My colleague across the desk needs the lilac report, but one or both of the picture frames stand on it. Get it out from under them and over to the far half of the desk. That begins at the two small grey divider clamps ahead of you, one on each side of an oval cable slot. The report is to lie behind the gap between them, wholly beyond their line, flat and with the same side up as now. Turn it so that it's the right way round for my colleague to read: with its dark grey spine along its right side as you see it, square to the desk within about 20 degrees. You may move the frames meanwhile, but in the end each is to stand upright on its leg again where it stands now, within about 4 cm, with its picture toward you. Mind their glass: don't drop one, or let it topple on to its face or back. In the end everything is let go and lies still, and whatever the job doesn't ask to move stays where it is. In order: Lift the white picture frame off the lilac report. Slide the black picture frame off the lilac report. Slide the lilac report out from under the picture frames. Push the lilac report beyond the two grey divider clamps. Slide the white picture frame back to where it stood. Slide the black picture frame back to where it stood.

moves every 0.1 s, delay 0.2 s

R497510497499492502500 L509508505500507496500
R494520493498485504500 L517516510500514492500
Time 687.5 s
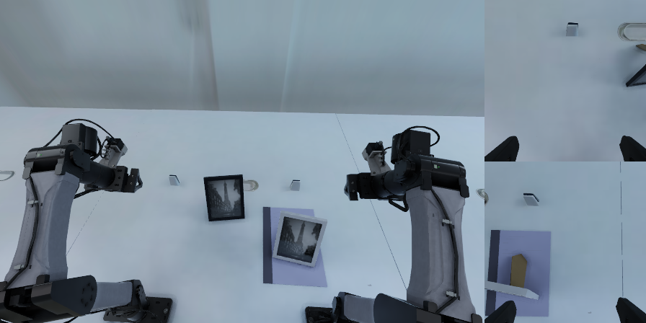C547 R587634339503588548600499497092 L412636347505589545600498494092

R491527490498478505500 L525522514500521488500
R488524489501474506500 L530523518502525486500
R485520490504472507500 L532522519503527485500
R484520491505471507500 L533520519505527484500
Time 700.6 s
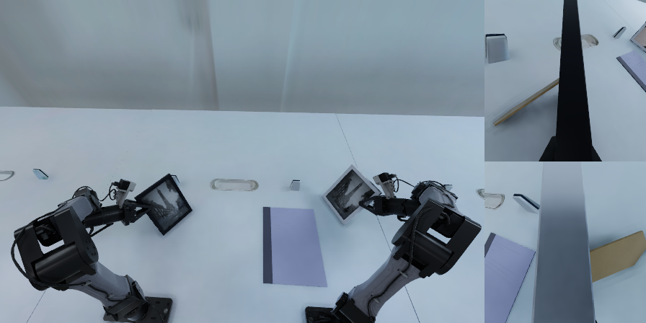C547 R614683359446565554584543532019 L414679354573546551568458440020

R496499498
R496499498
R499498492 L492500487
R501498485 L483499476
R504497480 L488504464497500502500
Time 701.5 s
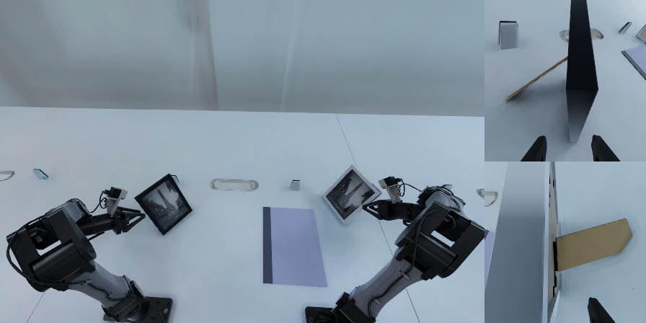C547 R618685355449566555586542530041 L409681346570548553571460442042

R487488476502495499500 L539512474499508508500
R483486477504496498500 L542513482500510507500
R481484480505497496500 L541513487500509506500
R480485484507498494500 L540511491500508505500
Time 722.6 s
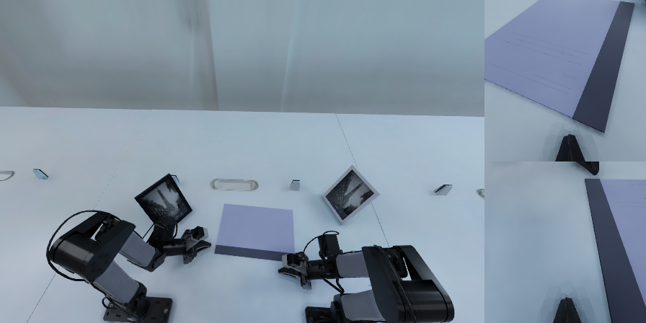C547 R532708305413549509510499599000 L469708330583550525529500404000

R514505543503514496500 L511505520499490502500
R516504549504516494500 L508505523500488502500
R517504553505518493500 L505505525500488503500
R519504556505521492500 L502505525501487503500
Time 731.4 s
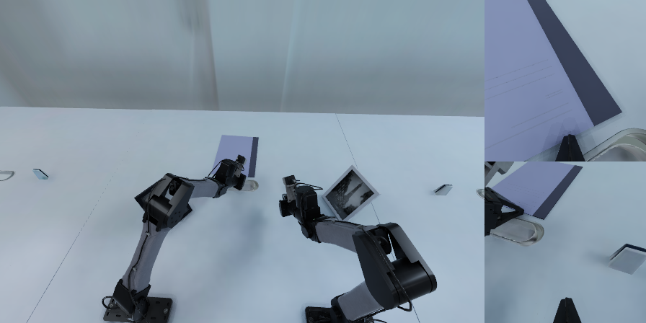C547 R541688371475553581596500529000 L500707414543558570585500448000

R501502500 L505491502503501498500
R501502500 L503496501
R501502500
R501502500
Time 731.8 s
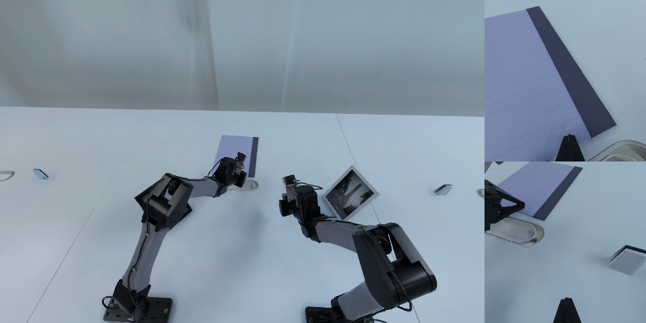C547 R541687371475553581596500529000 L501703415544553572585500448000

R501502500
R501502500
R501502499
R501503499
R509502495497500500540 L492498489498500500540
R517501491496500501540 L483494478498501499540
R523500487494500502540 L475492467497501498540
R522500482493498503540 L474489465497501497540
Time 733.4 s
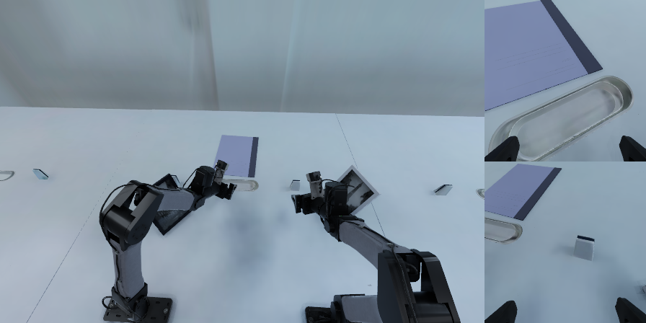C547 R560681367475555580597507525091 L482693393546554570585494448092

R514513471488495504500 L472498464496503496500
R513511472489495505500 L472500463495503496500
R513508474489495505500 L473501463495503497500
R512505475490495505500 L474502462494503497500
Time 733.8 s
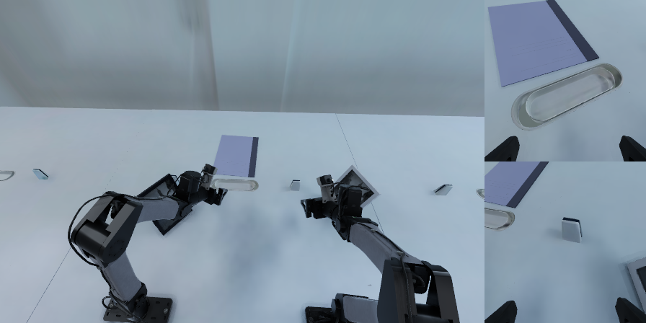C547 R568682362474561575596512523091 L472688383549553570585490448092

R511502477491495506500 L473506460493504498500
R511501477492495506500 L472510458491504498500
R511502477492495506500 L472513456490505498500
R510502477492495507500 L473514455490506499500
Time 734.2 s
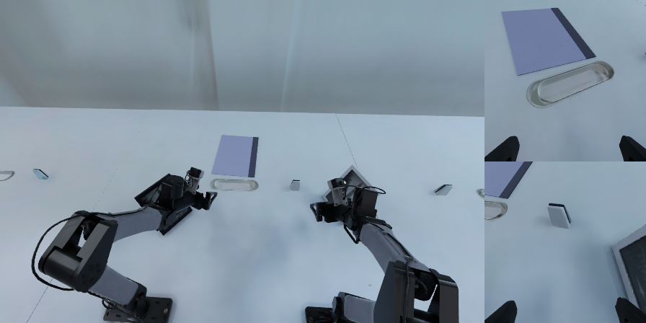C547 R575683358473564572596516522091 L464683376551549571585487448092

R509502477492495507500 L474515454490506499500
R509502476491495508500 L475515454489507499500
R509504477491495508500 L475517453488507499500
R508506477490495509500 L476518453488507498500
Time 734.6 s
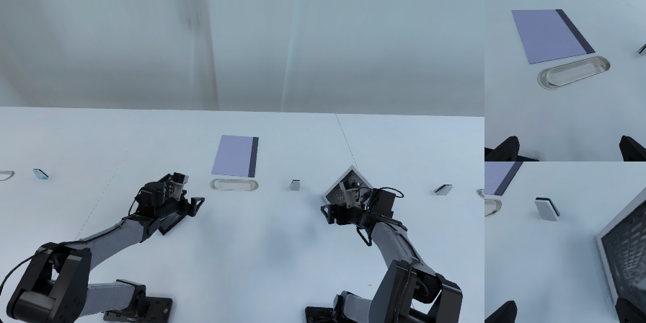C547 R585681353473566570596519520091 L452678365553547571584482449092

R507509477490495510500 L478520451487507498500
R507509477490495511500 L479520450486507497500
R507508479491494512500 L480519450486507496500
R507507481491494512500 L481519449486507495500
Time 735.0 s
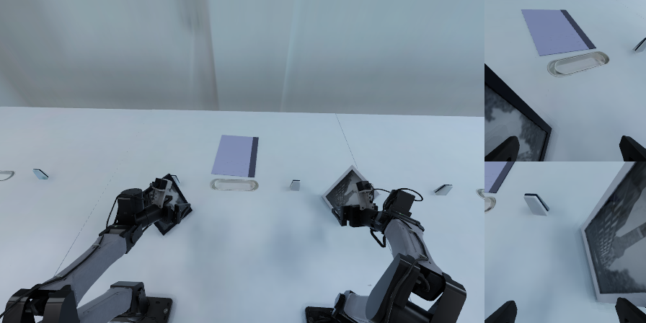C547 R593679349472568568596522518091 L441674356553547571584480450092

R506508483492493512500 L482518450485507494500
R505508484492493513500 L483515451486507493500
R505508487493493514500 L482508457488507492500
R505507489494493514500 L482501463491508491500
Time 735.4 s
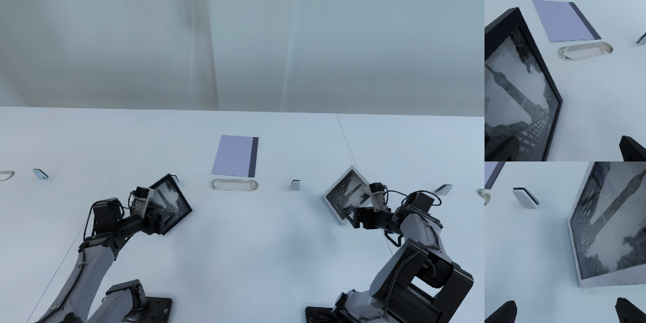C547 R603679347469570565595525518091 L429675346551550570586477454092

R504507492495492514500 L481501474492512488500
R503506494495492515500 L482505483492515486500
R501506495495492515500 L486506493495517485500
R497506495495492515500 L493502497499516486500
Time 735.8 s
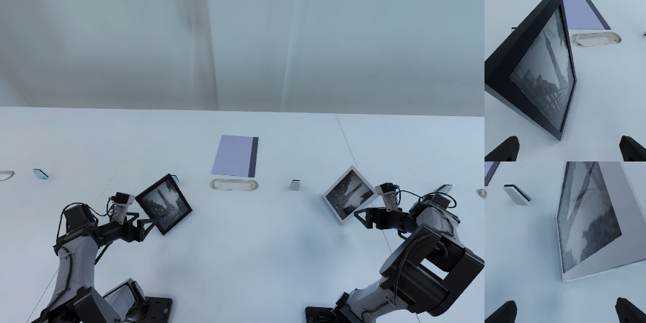C547 R612680347465570562594528521091 L415674340550555567586473457092

R493506494495493515500 L498497500501514487500
R487505492495495515500 L504495497501510488500
R486504491495496515500 L505496497500508487500
R486504492496496515500 L506497497498506486500
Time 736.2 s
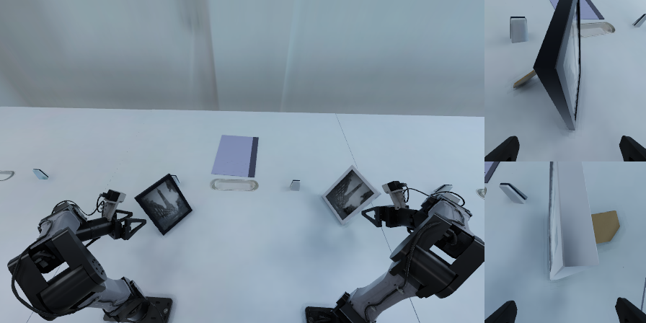C547 R618681348460570560592530526091 L407677343561555558579468447092

R488504494496497515500 L503498500497505485500
R487505493495497514500 L504498499497503485500
R485504493495498514500 L505497498497503485500
R485504493495498514500 L506496497497502485500
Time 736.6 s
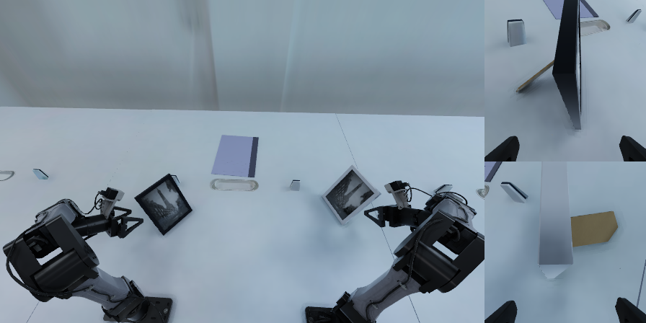C547 R620681349458569559591532528091 L404678345565554554575469442092

R486504493495498514500 L505496498496502485500
R487505493495498515500 L505497498496502485500
R485505492495499515500 L507497496496501485500
R482504492495499514500 L509497494496500485500
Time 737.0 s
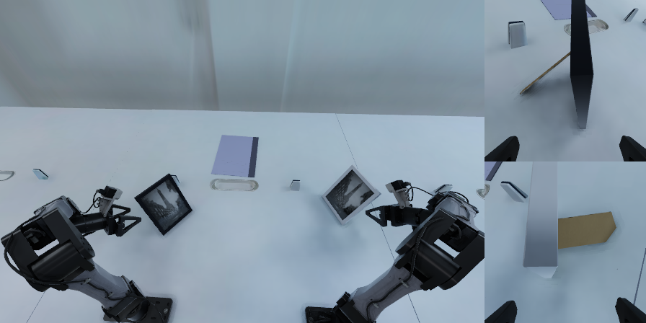C547 R622681349456569558590532529091 L402678347567553552573469439092

R481503491495499514500 L511496493495499485500
R481503492496499514500 L511495493495499485500
R481503492496499514500 L511496494495499485500
R483503493496500512500 L511496494495499485500
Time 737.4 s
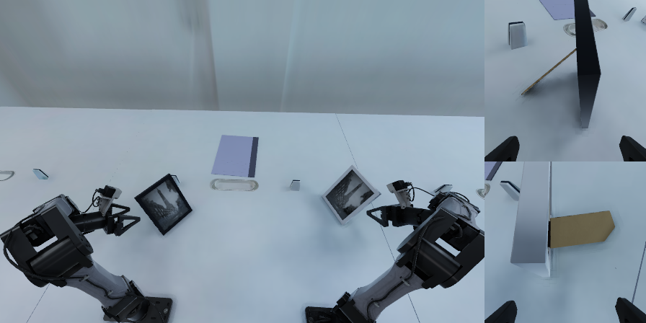C547 R622682349455569557589534530091 L402678347568553551572469438092

R486502493496500509500 L510496494495499487500
R489500494496500507500 L509495494496499490500
R492501495497500505500 L507494495497499493500
R495502496498500503500 L506496496497499495500
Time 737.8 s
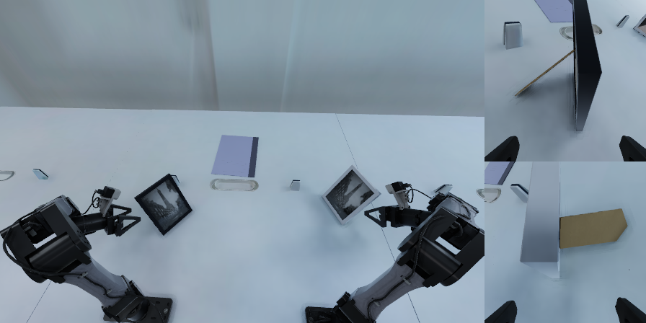C547 R620682349450566557587540530091 L403679347571549551569463438092

R497502498 L504498496497500497500
R499503499 L502500497
R499503499 L501501498
R499503499
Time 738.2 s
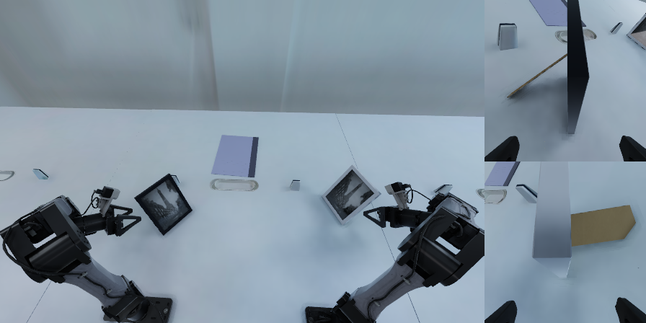C547 R618682348447565556585544529091 L404677346573546550568458440092

R499502499
hold
hold
hold
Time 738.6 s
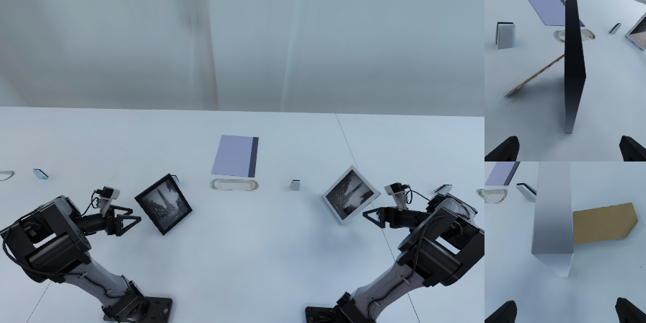C547 R618682347447564555585545529091 L405677345574545550567457440092

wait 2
R497501510500500499460 L507502508500500501460
R494501517500500499460 L512502514500500501460
R493501522500501499473 L515502518500499501472
R495501519500501499492 L514501514501499501492
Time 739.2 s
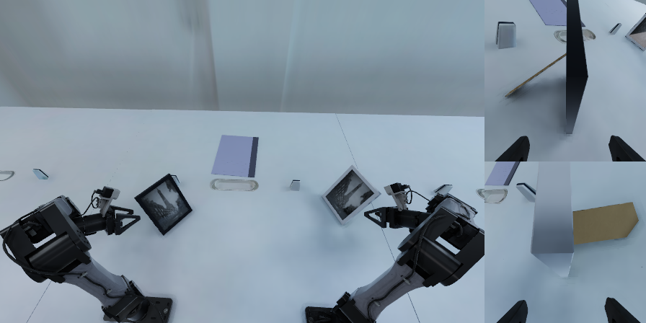C547 R617682347447564555585545529071 L404677345574545550567457440073

R498501518 L512498512
R500501517501502498500 L511497512503498500500
R500501518501502498500 L512497512503498500500
R500501517 L512496511503499500500
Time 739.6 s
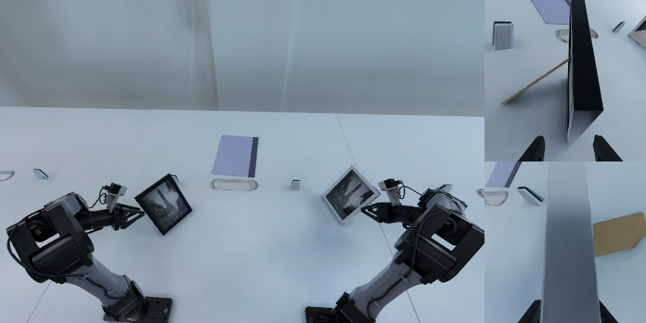C547 R614683352446565554584546529044 L408679349573547549568456441045

R501501516 L511496510503498500500
R502500516 L511495510504499500500
R501500516502502498500 L511496510504499500500
R502499515502501498500 L510495509504499500500
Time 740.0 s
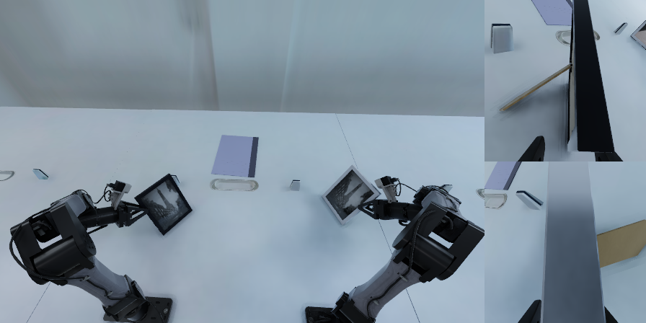C547 R613683355446565554584546529044 L410679352573548549568456442045

R504499513502501498500 L508495507504499500500
R504499510502501498500 L506494504504500500500
R505498510502501497500 L505494503504500500500
R505497510503501497500 L506495502504500500500
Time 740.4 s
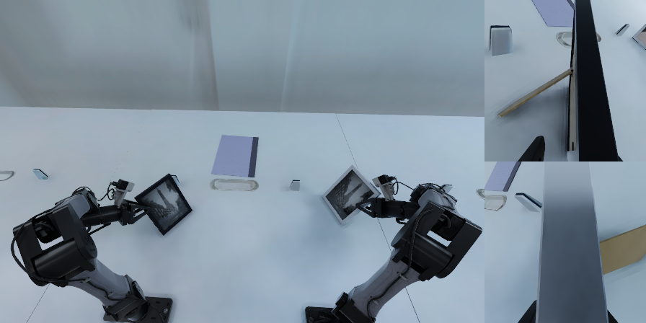C547 R612684357446565554584547528044 L412679354572549549569456443045

R505497509503501497500 L506495502504500500500
R505497508502501497500 L505495502504500500500
R504497506 L503496502503500499500
R503497504 L501498502
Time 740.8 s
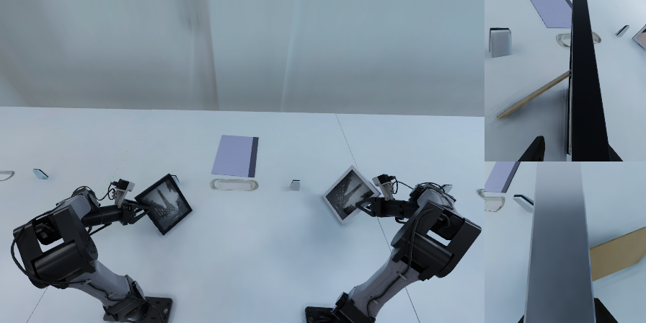C547 R612684358447565554585546528044 L413679354572548550569457442045

R503497502
R502498501
hold
hold
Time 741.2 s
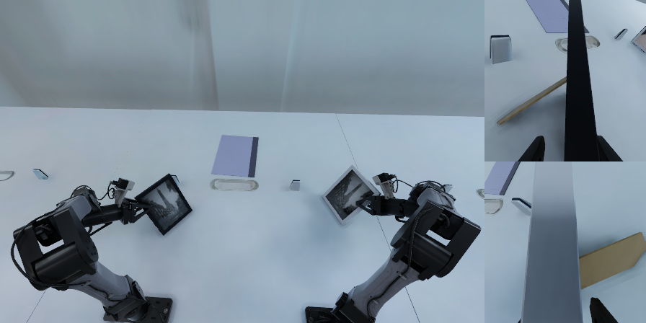C547 R613683359448565556585544528044 L413678355572546552569458441045

hold
R501500499500500500460 L500501499500501500460
R501500499500500500460 L500501499500501500460
R500500499500500500478 L500501499500500500477
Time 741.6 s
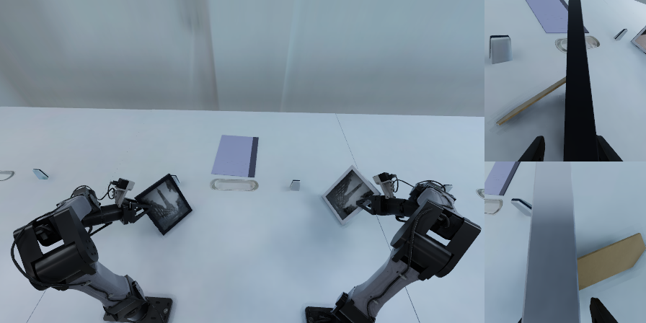C547 R613683359448565556585544528033 L413678355572546552569457441034

R501500499500500500487 L499502499499500501488
R501500499500500500487 L499502499499500501488
R500500499500500500487 L499502499500500501488
L499502499
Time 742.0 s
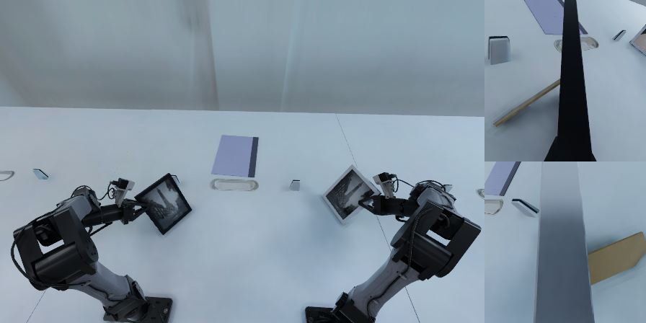C547 R613683359448565556585544528014 L413677355573545552568457441014

L499502499
R498490498500499500490 L501493500500501501490
R496481497500498500490 L503483500
R485480489501491499490 L515482504500506501490
R473482481502485499490 L526481508500511501490
R462484474503480501490 L535482512501514501490
R455484470503478501490 L537484514501514499490
R451484467504477501490 L536487516501513498490
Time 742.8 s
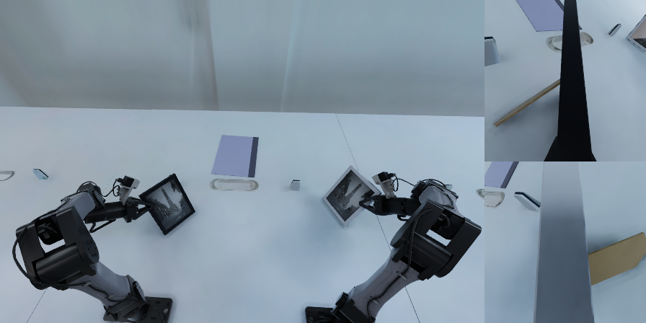C547 R612682357447567551585542533014 L419676355576548545565458437014

R449485465504476501490 L536489517500513497490
R449485464504476502490 L535490519500513497490
R450486464504477502490 L535489520501513497490
R450486463503477503490 L535488520501512497490
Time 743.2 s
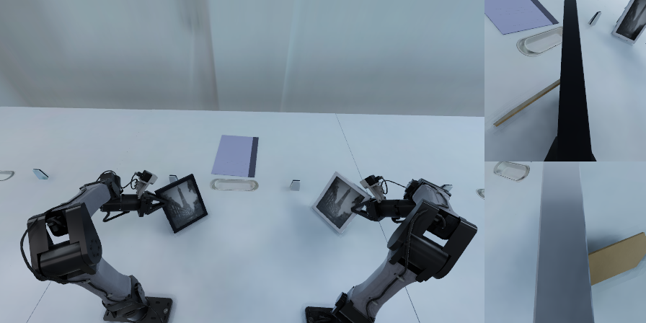C547 R601681351439569539577539551014 L432676357582549531553458426014

R451486463502477503490 L536488519501512497490
R451487463502477503490 L537489519500513497490
R451487461501478504490 L537490519500513497490
R452487460500478504490 L538490518499513496490
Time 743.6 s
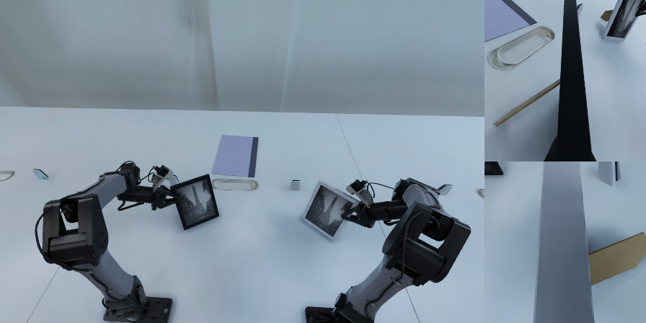C547 R589681344433570526564535568014 L444675361586549517540459418014

R453488459500478504490 L538490516499513496490
R453488459499478504490 L538490515499514496490
R455489459499480504490 L537489514500514497490
R465489466497485504490 L527489509500510496490
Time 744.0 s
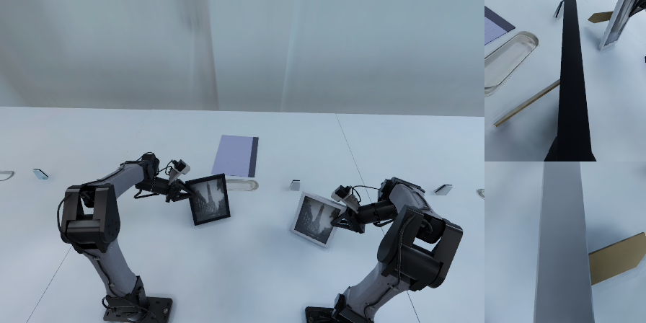C547 R577680337431571513547532582014 L456676366587549503527458413014

R470491468496488505490 L522491506499508496490
R473492470495489505490 L519493505498507496490
R472492469494489506490 L519493508499507496490
R475492470494491505490 L519493505499506496490
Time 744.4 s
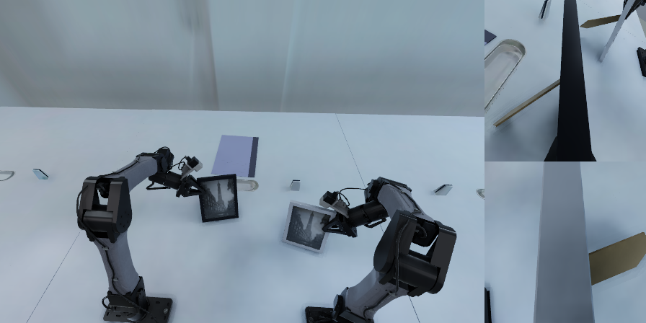C547 R569680332431572503535530589014 L464676368587549494517459410014

R481496473491494506490 L513495503499504497490
R486499475489496506490 L508498502499502497490
R488501477487497507490 L506500503499501497490
R488503477485498507490 L505503503499501497490
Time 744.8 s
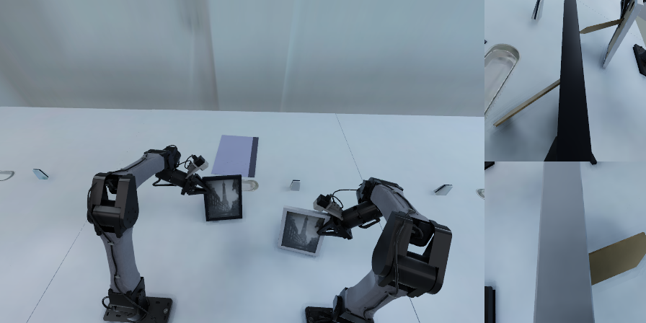C547 R564680329430571497526530592014 L469676369586549488511459410014

R488504478485498507490 L505504503499501497490
R489505478487498506490 L505506503499501497490
R491506479489497505490 L505508503
R491506479489497504490 L505508503
